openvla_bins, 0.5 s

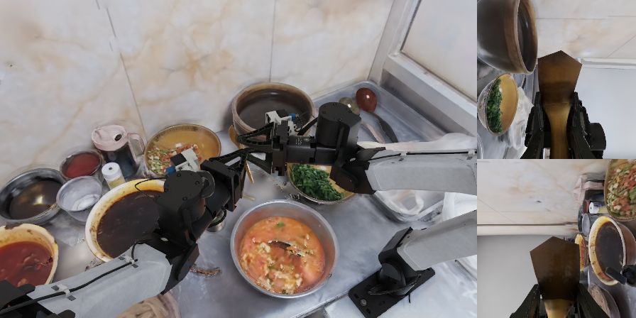R 9 -26 666, -99 -7 14, 5 68 73, 37. L 7 0 640, 52 -62 59, -2 -70 -72, 27. Camera 710, 0 -67 -74

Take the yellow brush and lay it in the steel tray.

134 127 128 128 128 128 0 124 131 122 129 128 128 165
